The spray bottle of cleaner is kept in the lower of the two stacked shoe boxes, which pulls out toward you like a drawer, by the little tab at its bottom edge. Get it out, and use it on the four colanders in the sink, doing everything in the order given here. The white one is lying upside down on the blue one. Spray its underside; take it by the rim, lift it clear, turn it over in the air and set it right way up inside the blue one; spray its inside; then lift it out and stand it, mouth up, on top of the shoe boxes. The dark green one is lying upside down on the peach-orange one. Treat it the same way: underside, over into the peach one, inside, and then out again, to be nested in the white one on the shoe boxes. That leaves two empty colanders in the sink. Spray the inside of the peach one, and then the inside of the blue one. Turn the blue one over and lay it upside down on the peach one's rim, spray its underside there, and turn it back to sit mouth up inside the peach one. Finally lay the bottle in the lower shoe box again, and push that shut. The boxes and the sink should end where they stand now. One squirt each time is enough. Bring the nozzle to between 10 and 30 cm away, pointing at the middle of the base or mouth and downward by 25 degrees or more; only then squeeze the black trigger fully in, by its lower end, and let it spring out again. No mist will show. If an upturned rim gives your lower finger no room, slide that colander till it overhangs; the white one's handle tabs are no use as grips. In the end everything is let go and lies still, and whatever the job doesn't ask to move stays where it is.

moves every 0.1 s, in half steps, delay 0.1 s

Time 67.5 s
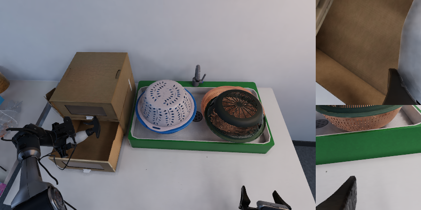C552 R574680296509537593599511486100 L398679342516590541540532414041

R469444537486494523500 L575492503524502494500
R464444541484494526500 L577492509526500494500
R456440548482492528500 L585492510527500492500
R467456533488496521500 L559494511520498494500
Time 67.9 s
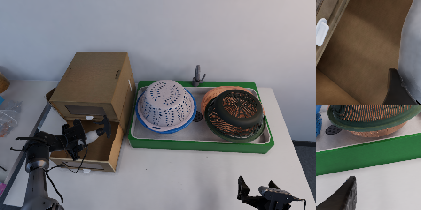C552 R569672301501544590597520489100 L410677343520584551540541418041

R463460533488498521500 L557494513519498492500
R457460538488500521500 L562492517521496492500
R450450547486500521500 L576492519523496490500
R463460539489502515500 L558494517519496490500
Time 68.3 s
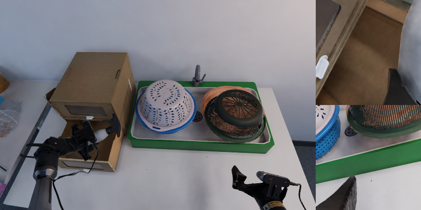C552 R562665307492550586594533490100 L421676344524577560540548422041

R463460537491504515500 L558492519519496490500
R455462540489502515500 L564490520521496488500
R444456545488502519500 L576488521525496488500
R457464536491502513500 L556492517519494490500
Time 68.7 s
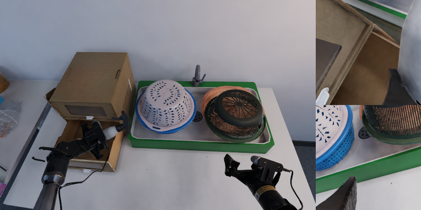C552 R554658313488554583590541487100 L432674347528568568543554428041

R453468532491504513500 L556490517519494490500
R447466535491504513500 L562488519521494488500
R437460540491504517500 L574486519525496486500
R453470530493504511500 L554490515519494488500
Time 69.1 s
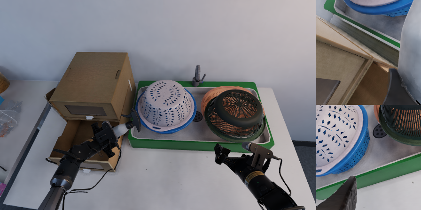C552 R546652319484556581586549483100 L444672349532558575546559434041

R448470529493504511500 L551492511517494492500
R443470531493506511500 L557494511518492494500
R433464536493508515500 L567496510519492492500
R450472527495506510500 L549500510513492493500
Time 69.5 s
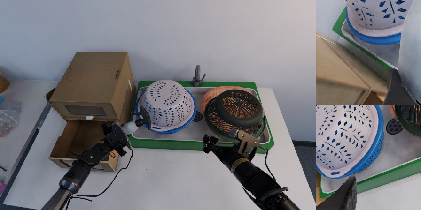C552 R535648324482559578582554479100 L455669350534548581549564441041

R446474525495506510500 L549502508513492493500
R440474525495506510500 L559500505513492493500
R428468531495508512500 L571498504515492493500
R448476523497508508500 L551500503512492497500
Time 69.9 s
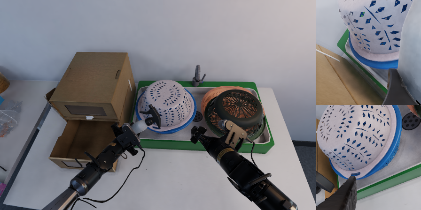C552 R525643328479560577576559474100 L465668351535540585553566447041

R454480520497508506500 L552498501512490497500
R453482518497508506500 L562492496516488497500
R447478519497508508500 L576488495518488496500
R457482516499506506500 L578480493520486496500
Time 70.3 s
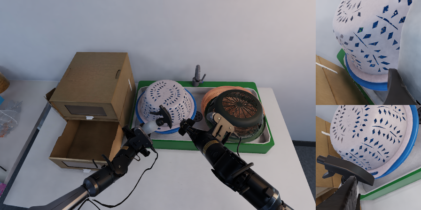C552 R516640331479561577572563470100 L476667349533534588556568453041

R471488511 L573478489520486494500
R481492508500504502500 L565480488518488496500
R487494507 L547484492514490497500
R492496505 L539486492512490497500
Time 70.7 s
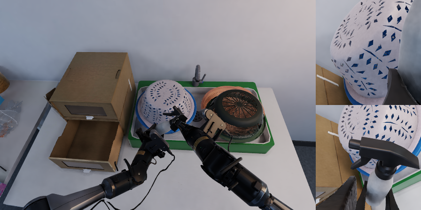C552 R512638333479560577570565468100 L488665347530526592560570461041

R496498504 L534486493512490497500
L531488491512492497500
L526490494510492497500
L522490494508494497500
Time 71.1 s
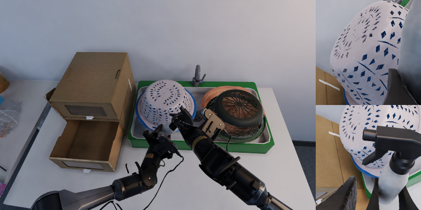C552 R512638333479560577569565468100 L493664346527522594562571466041

L518492496508494499500
L516492495508494499500
L516492495508496499500
L518492494508496499500
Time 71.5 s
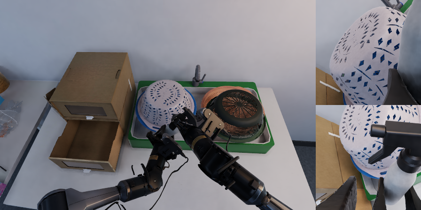C552 R512638333480560577570564468100 L496663345525520595563571468041

L514492497506496499500
L510494497506496499500
L504496500506496499500
L502496500
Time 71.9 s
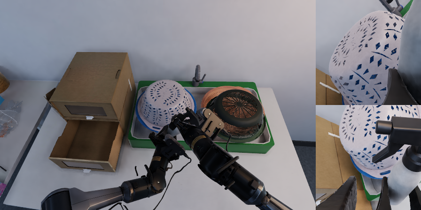C552 R512638333480560577570564468100 L498663344525519595564571469041

L502496500
L502496500
L502496500
L502496500
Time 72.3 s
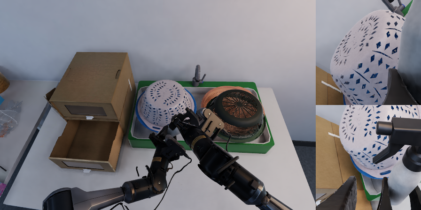C552 R512638333480560577570564468100 L498663344523518596564571471041

L502496500
hold
hold
hold
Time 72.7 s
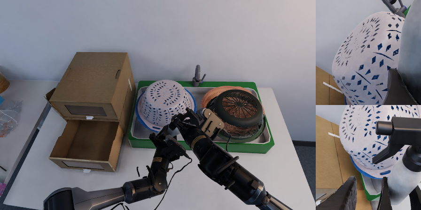C552 R512638333480560577570564468100 L498662344524517596564571472041

hold
R499508510
R496516522500502500500
R491528539
R490532547
R490530547502502502500
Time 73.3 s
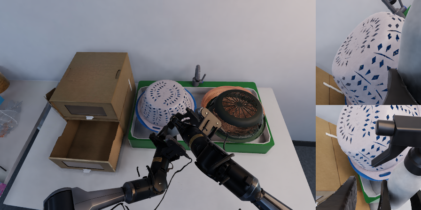C552 R511642337481561577570563467100 L498662344524517596564571472041

R493520531
R494518525
R498514524
R498514524
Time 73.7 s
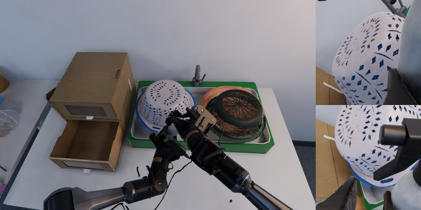C552 R509645342482561577570563467100 L498662344524517596564571472041

R496514522
R496514518
R497508514
R499506514
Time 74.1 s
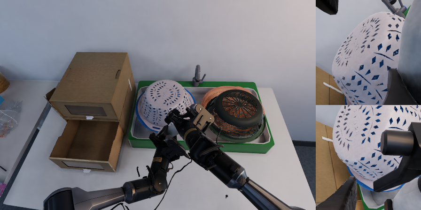C552 R509648344482561577570563467100 L498662344524517596564571472041

R499508514
R497508516
R497506512
R499502508
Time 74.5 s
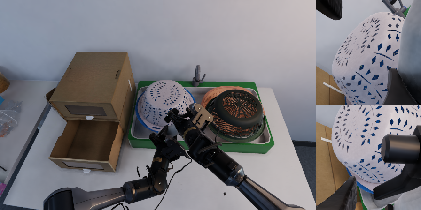C552 R509649346482561577570563467100 L498662344524517596564571472041

R500498504
R500496504
R500496504500500502465
R500496504500500502465
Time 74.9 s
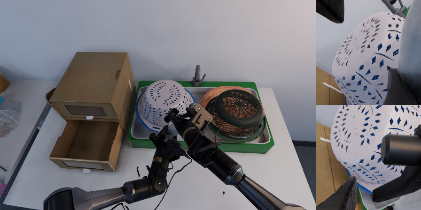C552 R509649346482561577570563467078 L498662344524517596564571472041

R500498504500500502478
hold
hold
hold
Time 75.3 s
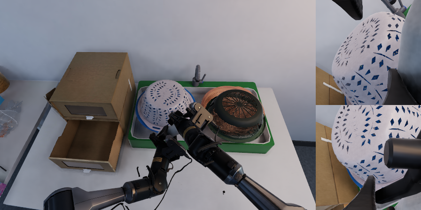C552 R508649347482561577570563467067 L498662344524517596564572472041

hold
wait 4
L500500500500500500535
L500498500500500500535
L500500500498500500524
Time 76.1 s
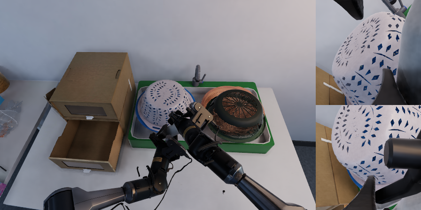C552 R509649347482561577570563466067 L498662344523517596564571472070

R498498496 L500502500498500500505
R498498496
R498498496
R498498496
R498498496
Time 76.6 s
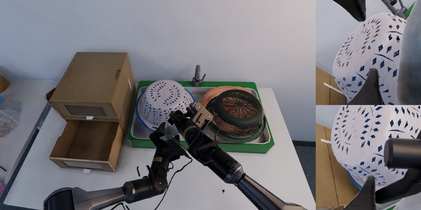C552 R509649347482561577569564466067 L498662344523517596564571472075

hold
L497498484
L493496468
L485492443
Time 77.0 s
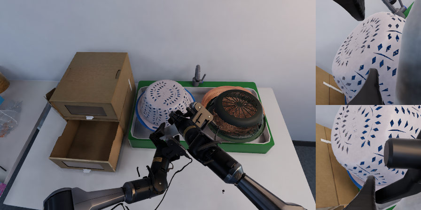C552 R509649347482561577569564466067 L498661342524518595564571471075

L475490426
L472492436
R506498503502498496500 L454512456507502513460
R511496509503498492500 L435532472514508523460
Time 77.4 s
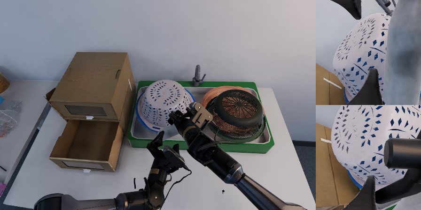C552 R509649347482561577570563466067 L495660332525517595563571470061

R511496511505498490500 L438536481514510525467
R520494522508496481500 L444538503519512528487
R529492534511494471500 L446540525521514532500
R527496532510494473500 L460534524516512525500
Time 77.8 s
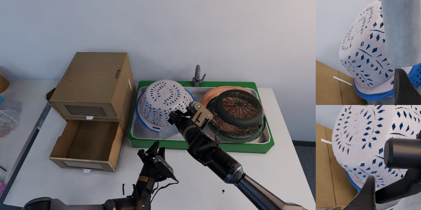C552 R510648349484559579575559471067 L485667331528513595548584474029

R531496537511494467500 L473540533512516527500
R536496545515494463500 L480544544513518533500
R529496537511494469500 L485538537510514527500
R532494539511494467500 L490548541509516531500
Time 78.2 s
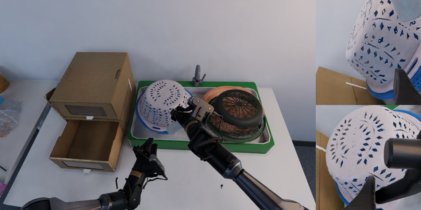C552 R515647354491556582585547477067 L480672338533511594533592478029

R532492545513492463500 L488552549509518533500
R528494538511494469500 L488546541507514528500
R528492544513492467500 L488550543505518530500
R528490548515492465500 L484552550507520534500
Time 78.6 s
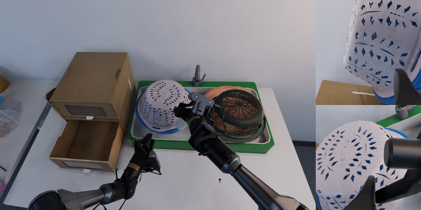C552 R519646360497553585592534482067 L478677346539511592516597481029

R522490542511492471500 L486546541505516528500
R524490548513492467500 L489540539504516526500
R525488554515490461500 L488536541506516524500
R528488566518488454500 L485532539504512522500
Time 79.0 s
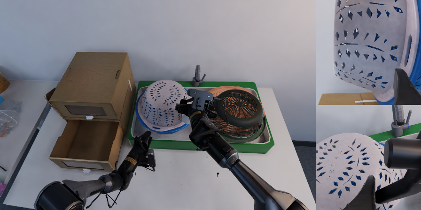C552 R523645367502547588598518488067 L475683353544515588499599484029

R527488572518488450500 L491526529503510516500
R527488576518488450500 L495516514501506508500
R525488576518488450500 L499512506
R525488574518488452500 L498508502
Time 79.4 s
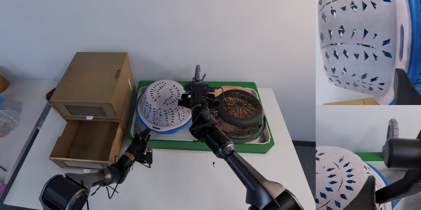C552 R527643378507538592600492495067 L474686356547516587491599486029

R525488574518488452500 L498508502
R529488572518490450500 L498508502
R531490572518490450500 L498508502
R536492567515490448500 L498506502
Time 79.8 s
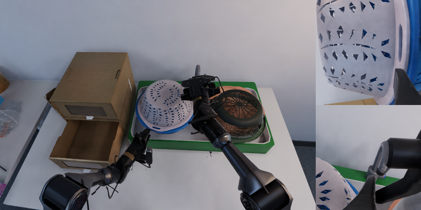C552 R531642389510527596595467499067 L474687356547517586491599486029

R540492563513490449500
R530494543509494465500
R529496536507496469500
R531496531505496471500
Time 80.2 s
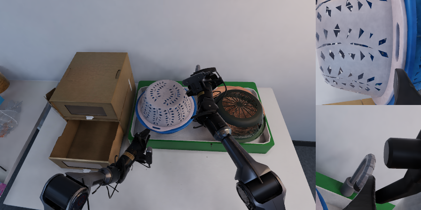C552 R536642397510519598585448501067 L474687357547517586491598485029

R533498531505496469500
R528498524504496478500
R526500520504498482500
R522498518503498484500
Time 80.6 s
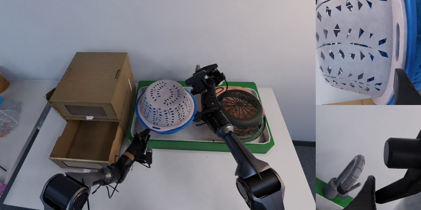C552 R540641401510515598577437502067 L474687357547517586491598485029

R522500516503498484500
R524500516503500486500
R521500514503500488500
R521500514501500488500
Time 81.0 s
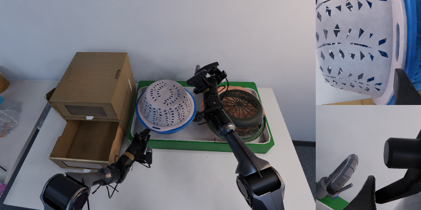C552 R542641403510513599572431502067 L474687357547517586491598485029

R521500514501500488500
R517500511501500490500
R513500507
R510500505
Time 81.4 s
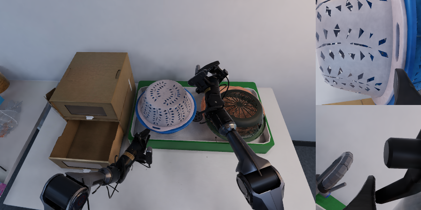C552 R543641404511512599568427502067 L474687357547517586491598485029

R508502503
R510502503
R510502503
R508502503
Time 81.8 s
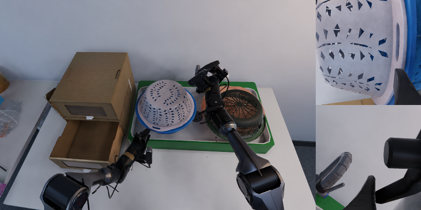C552 R544641404511512599568427501067 L474687357547517586491598485029

R506504503
R502502502
hold
hold
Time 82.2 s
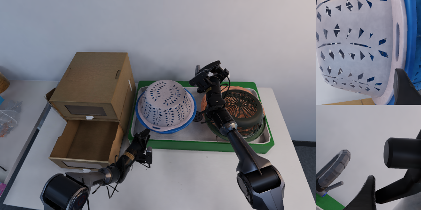C552 R545642405511512599568426501067 L474687357547517586491598485029

hold
R500498500500500502479
R500498500500500502479
R500500500500500500488
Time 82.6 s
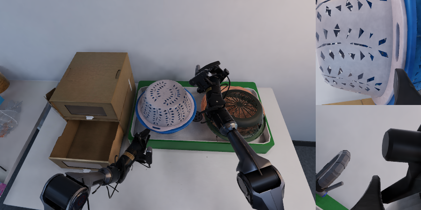C552 R545641405511512599568427501053 L474687357547517586491598485029

R500500500500500500493
R500500500500500500493
R500500500500500500494
R500500500500500500504
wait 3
R500500500500500500514 L507500511
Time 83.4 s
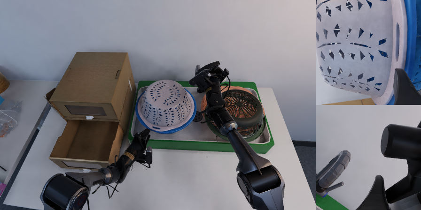C552 R545641405511512599568427501053 L474687357547517586491598485029

R500500500500500500514 L512498521
R500500500500500500509 L519498536
L524502544
L522508538
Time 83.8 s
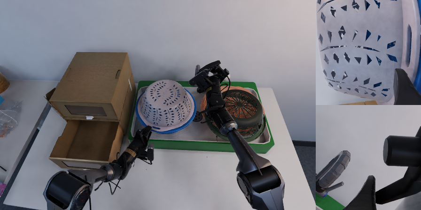C552 R545641405511512599568427501067 L476686362547515587492599487029

L517512529
L511518513
L506524503
L504526500
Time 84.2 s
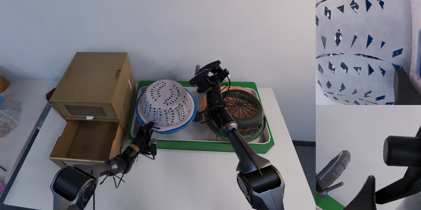C552 R545641405511512599568427501067 L478688366547517587491599486029

L502522498
L502518498
L502516496
L497516490
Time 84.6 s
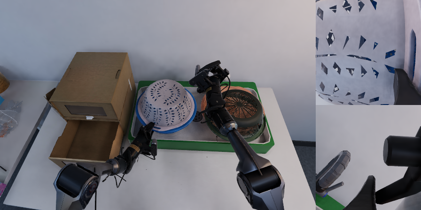C552 R545641405511512599568427501067 L478688366547515587492599488029

L494516482
L490516477
L487518471
L485518467
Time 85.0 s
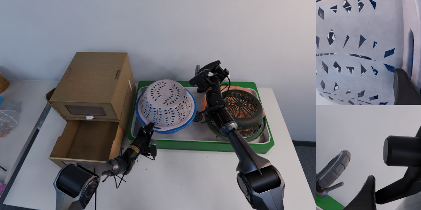C552 R545641405511512599568427501067 L478688365548514587493599488029

L483516467494500503500
L483516467494500503500
L483514469
L485508471
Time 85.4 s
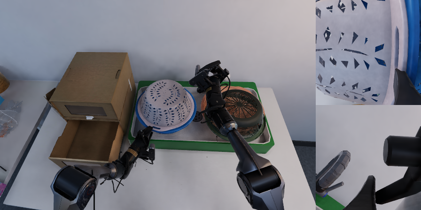C552 R545641405511512599568427501067 L476690361548515587492599487029

L488508473
L490504481
L495496488
L495486492
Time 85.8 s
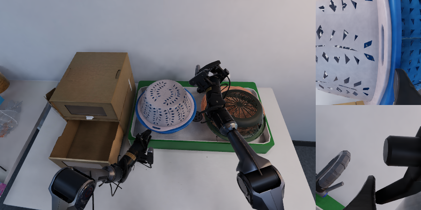C552 R545641405511512599568427501067 L474691358547518586491598485029

L497480494
L497478492
L497488494
L497490494
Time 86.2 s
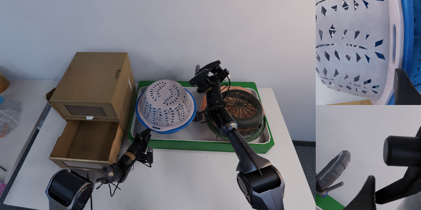C552 R545641405511512599568427501067 L474688358547516587492599487029

L497490494
L498488496
L498490496
L500494496
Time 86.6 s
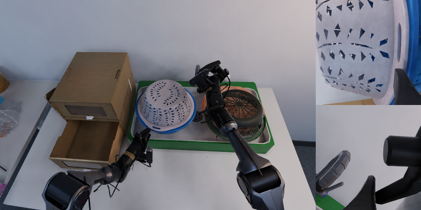C552 R545641405511512599568427501067 L474687357547516587492599486029

L500496498
L500496498
L500496498
L500496498
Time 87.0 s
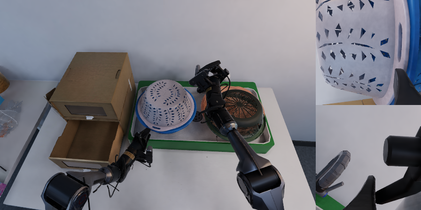C552 R545641405511512599568427501067 L474687357547517587492599486029

hold
hold
hold
hold
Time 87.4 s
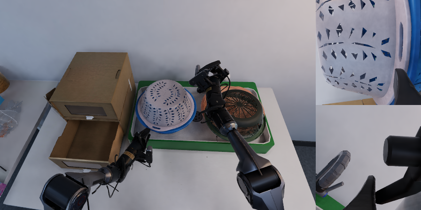C552 R545641405511512599568427501067 L474686357547517586492599485029

hold
L500490500498500496531
L502482498493498493531
L504460500486496481519
